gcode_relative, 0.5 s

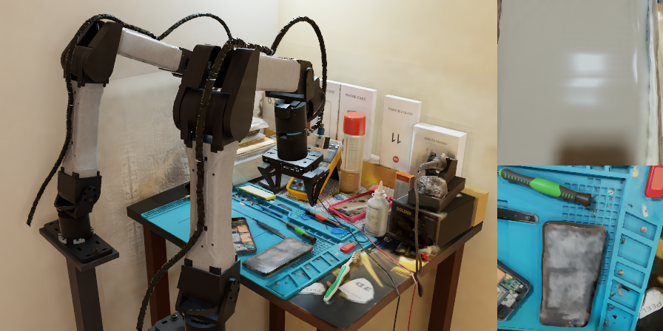R 304 -121 141, 13 3 -99, 17 -98 0, 84. L 460 291 143, 57 9 -81, 4 -100 -8, 92. Camera -397 -781 592, 61 70 -38, 75 -66 0

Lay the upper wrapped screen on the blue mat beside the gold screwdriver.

T1 G91 G1 X-1.6 Y-0.6 Z-0.5 A-0.2 B0.6 C0.0 S83.6
T2 G91 G1 X0.2 Y0.3 Z0.0 A0.0 B0.0 C0.0 S74.8
